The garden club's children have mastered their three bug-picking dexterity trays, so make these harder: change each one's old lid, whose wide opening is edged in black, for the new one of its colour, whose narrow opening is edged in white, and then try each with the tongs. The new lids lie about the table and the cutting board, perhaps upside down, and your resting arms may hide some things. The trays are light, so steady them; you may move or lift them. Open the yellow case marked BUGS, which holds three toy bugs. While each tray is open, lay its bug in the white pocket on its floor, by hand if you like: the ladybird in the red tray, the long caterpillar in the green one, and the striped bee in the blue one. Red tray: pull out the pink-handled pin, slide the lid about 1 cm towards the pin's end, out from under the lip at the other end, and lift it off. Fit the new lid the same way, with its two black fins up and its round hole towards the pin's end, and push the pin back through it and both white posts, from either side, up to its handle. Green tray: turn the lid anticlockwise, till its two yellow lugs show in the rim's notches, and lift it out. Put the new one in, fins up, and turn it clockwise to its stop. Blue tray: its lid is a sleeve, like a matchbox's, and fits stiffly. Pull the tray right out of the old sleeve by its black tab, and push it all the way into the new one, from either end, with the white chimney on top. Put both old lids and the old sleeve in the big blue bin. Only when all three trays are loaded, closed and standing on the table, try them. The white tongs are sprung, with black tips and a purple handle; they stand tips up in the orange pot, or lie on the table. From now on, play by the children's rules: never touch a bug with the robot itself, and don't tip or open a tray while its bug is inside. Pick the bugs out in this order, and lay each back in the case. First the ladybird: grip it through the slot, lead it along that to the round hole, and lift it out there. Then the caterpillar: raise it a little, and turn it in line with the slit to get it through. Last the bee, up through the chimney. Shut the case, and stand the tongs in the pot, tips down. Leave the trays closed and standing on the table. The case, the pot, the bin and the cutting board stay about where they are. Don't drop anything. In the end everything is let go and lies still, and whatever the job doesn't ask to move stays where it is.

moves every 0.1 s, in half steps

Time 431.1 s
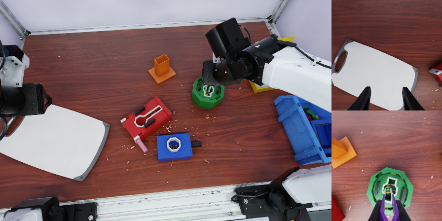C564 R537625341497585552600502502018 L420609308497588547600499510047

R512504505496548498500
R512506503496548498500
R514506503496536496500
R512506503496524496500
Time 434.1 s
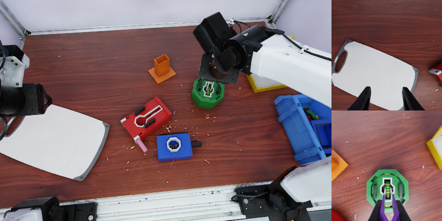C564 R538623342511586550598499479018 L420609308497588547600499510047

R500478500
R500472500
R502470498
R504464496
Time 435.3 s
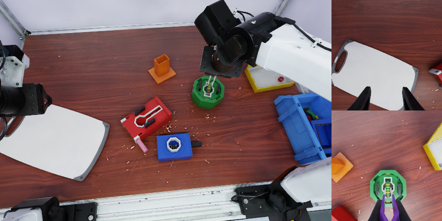C564 R538615342510586551598500479018 L420609308497588547600499510047

R502494498
hold
hold
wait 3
R510474485
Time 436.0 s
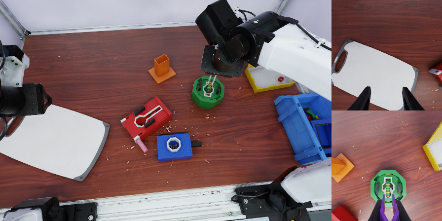C564 R538615342510585551598501479018 L420609308497588547600499510047

R519444470498502500500
R540422462500508500500
R554412461500512500500
R574434465498516498500
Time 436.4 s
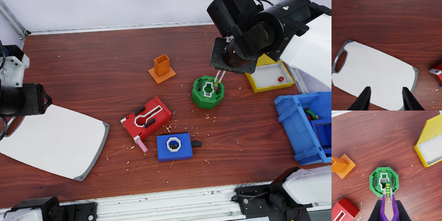C564 R543603337510585552597503477018 L420609308497588547600499510047

R586460468494518495500
R598488482492524495500
R603502492492526495500
R614526509492530497500
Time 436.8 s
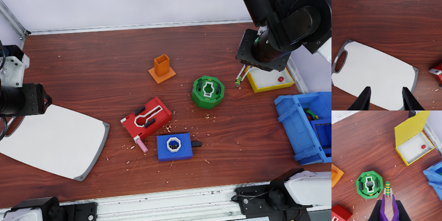C564 R559598335519585550592502462018 L420609308497588547600499510047

R619548520492532497500
R617568538494530497500
R607574555498526500500
R591576577500520502500
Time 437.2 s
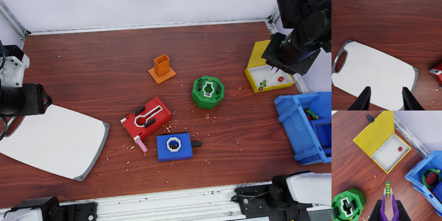C564 R581606338532585542582498442017 L420609308497588547600499510047

R577582594500514504500
R551576599500504504500
R533566598502500504500
R511540573504494504500
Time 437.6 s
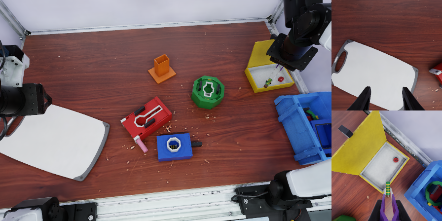C564 R592618350535586536577495436018 L420609308497588547600499510047

R499514552508494505500
R495498534508494505500
R494498523506494505500
R494500520504494504500
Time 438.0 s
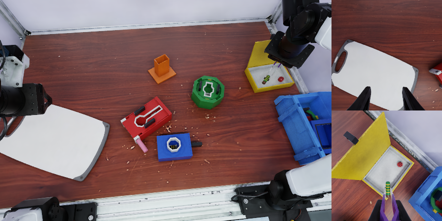C564 R592619353535586538578497437018 L420609308497588547600499510047

R494504518503496506500
R496504516502496504500
R497504512
R497506506
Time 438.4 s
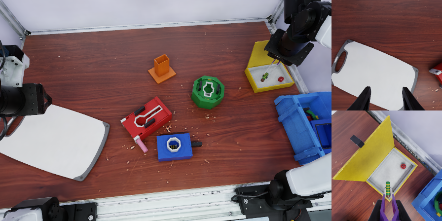C564 R591619355532586540579499438018 L420609308497588547600499510047

R498506500
hold
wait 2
R500516496
R500528496
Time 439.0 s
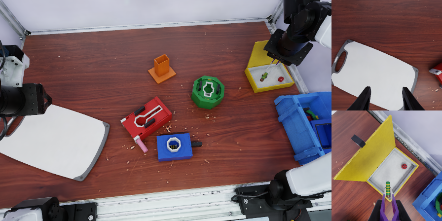C564 R591619356532586541579500439018 L420609308497588547600499510047

R501536494498502502500
R499540492
R499536494
R501532494
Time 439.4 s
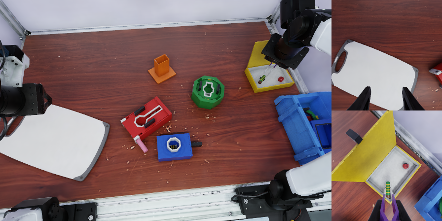C564 R591623355531586540579500439018 L420609308497588547600499510047

R501532494
R501532494
R501532494
R501528492
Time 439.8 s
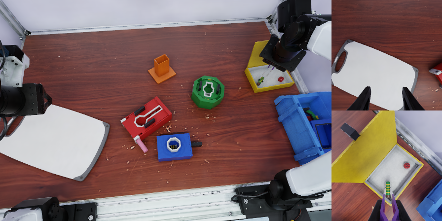C564 R591626356531586541579500439018 L420609308497588547600499510047

R501522492
R501516492
R501514492
R501516490
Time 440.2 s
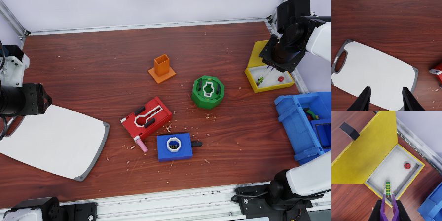C564 R591626356531586541579500439018 L420609308497588547600499510047

R501516490
R501514490
R501508494
R500504498
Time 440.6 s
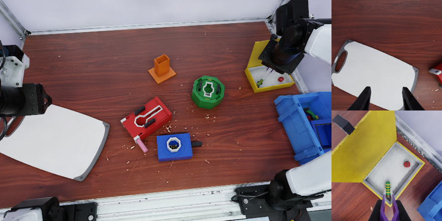C564 R591628355531586540579500438018 L420609308497588547600499510047

hold
R500502498498500500514
R500502498498500500508
hold
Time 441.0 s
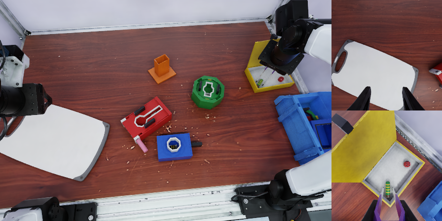C564 R591628355531586539579500438028 L420609308497588547600499510047

hold
hold
hold
hold
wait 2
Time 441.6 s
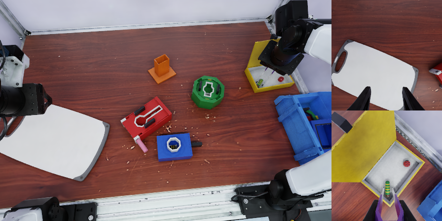C564 R591628355531587539579499438027 L420609308497588547600499510047

hold
hold
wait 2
R496472502
R494444503502498498500
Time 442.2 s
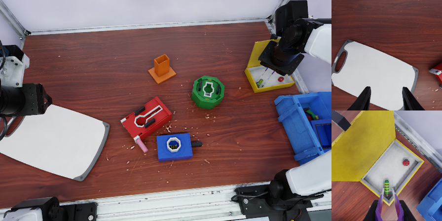C564 R591628354531587538579499438027 L420609308497588547600499510047

R489426505502496498500
R487422505502494498500
R470434495498482500500
R451444491494472499500
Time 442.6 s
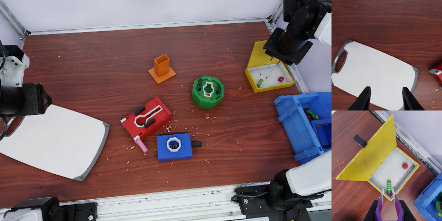C564 R590618356530587539580499440027 L420609308497588547600499510047

R409450481492450501500
R380446476492432501500
R357450464492418501500
R349448457494410503500
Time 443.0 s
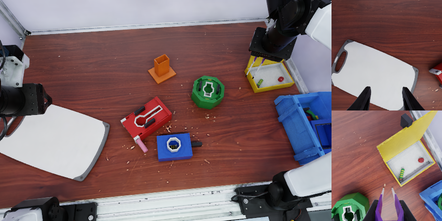C564 R571614353517590541595497469027 L420609308497588547600499510047

R351454445496406504500
R353458439496404504500
R356464428498402504500
R359468418498400504500
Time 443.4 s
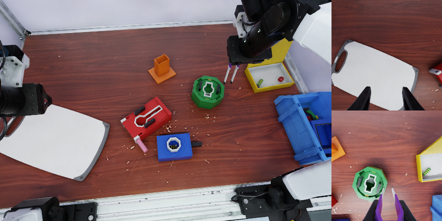C564 R549610344496592540599498516027 L420609308497588547600499510047

R367472406499398506500
R371476397501398506500
R381484386501398506500
R385488378501396508500
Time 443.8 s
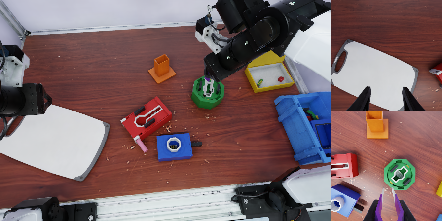C564 R529608329476592532579500561027 L420609308497588547600499510047

R394492371503396508500
R401492366505396511500
R411494359507396515500
R420492357506396517500
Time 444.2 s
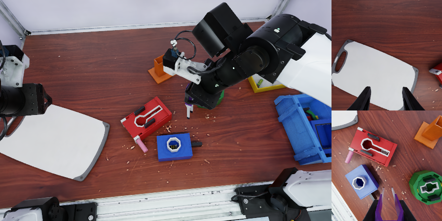C564 R514609309461591515539501592027 L420609308497588547600499510047

R436496371506408519500
R447496386506418521500
R462502412504438519500
R470504433504452517500
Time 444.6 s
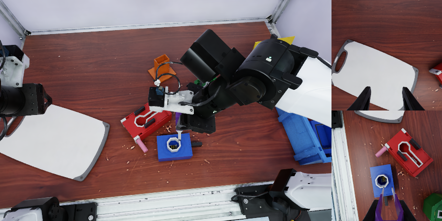C564 R508611293454589500503502600027 L420609308497588547600499510047

R480498458505468515500
R484492474503480514500
R487484485503486512500
R489484485501490512500
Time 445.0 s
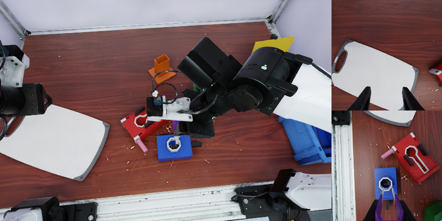C564 R507612291453588497495501600027 L420609308497588547600499510047

R493486485501492510500
R493486485501492510500
R495488487499494508500
R495492489500494504500
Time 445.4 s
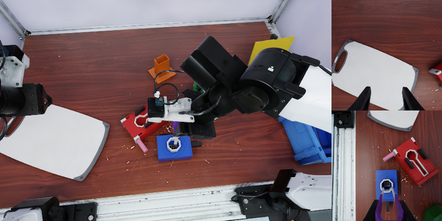C564 R506611289449586496493500600027 L420609308497588547600499510047

R497500494
hold
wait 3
R500508500
R498514500500500500500
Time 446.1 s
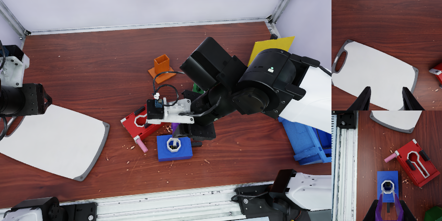C564 R506611289449586495491500600027 L420609308497588547600499510047

R498518500
R496518500500498502500
R496510502
R496502502
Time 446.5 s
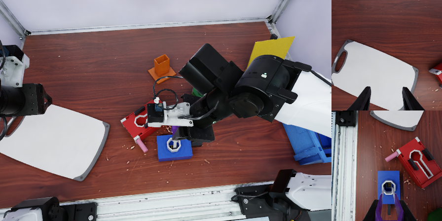C564 R506614288449586495490500600027 L420609308497588547600499510047

R496498502
hold
hold
hold
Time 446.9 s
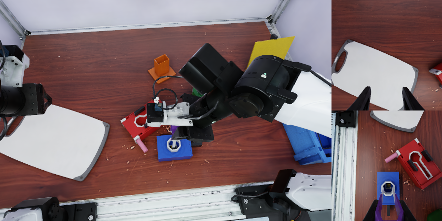C564 R505613288448585495490500599027 L420609308497588547600499510047

hold
R499498506
R499498510500502502500
R499498508
R497498506
R497504506
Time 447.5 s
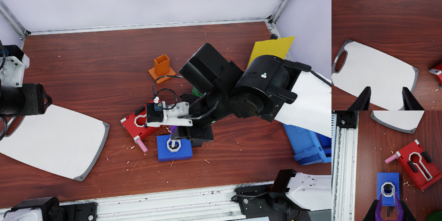C564 R505613288448585495489500599027 L420609308497588547600499510047

R497508506
R497514506
R499518506
R499514506
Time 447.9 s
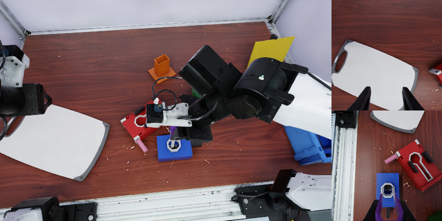C564 R504615288447585495489500599027 L420609308497588547600499510047

R499508506
R499506506
R499506506
R499506506
R497504506
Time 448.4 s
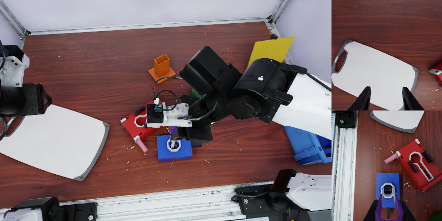C564 R505615289447585494490500599027 L420609308497588547600499510047

R497504506
R498504504
hold
hold
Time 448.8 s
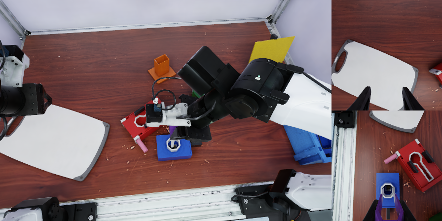C564 R504616289447585494490500599027 L420609308497588547600499510047

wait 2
R500514498
R500526496
R501538494
R502534496
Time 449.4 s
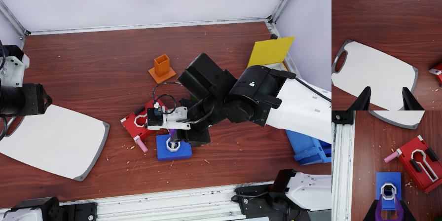C564 R505621289448585494490501599027 L420609308497588547600499510047

R500522500
R500516502
R500512500
R502516498
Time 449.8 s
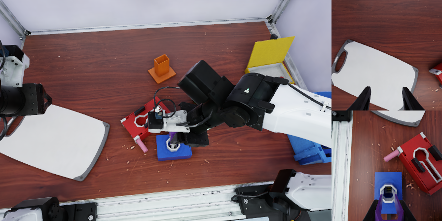C564 R505624289447585494490500599027 L420609308497588547600499510047

R502516496
R502514498
R502514498
R502508498
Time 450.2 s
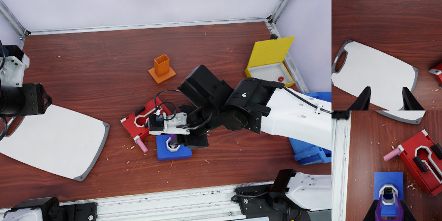C564 R505627289447585495490500599027 L420609308497588547600499510047

R502504498
hold
hold
hold
hold
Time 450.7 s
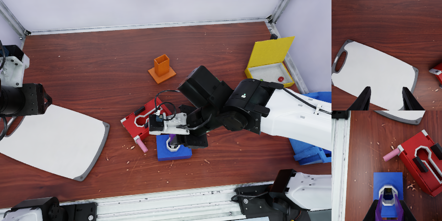C564 R505627289447585495490500600027 L420609308497588547600499510047

hold
hold
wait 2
R502500498500500498487
R500500498500500498487
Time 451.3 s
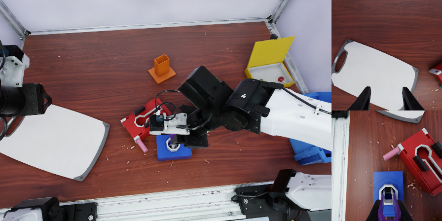C564 R505627289448585495491500600020 L420609308497588547600499510047

R500500498500500500493
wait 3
R500498498500498500506
R500500498
R500500500
R500498500
R500492500
R500486500
R504478502
R506472505500500500500
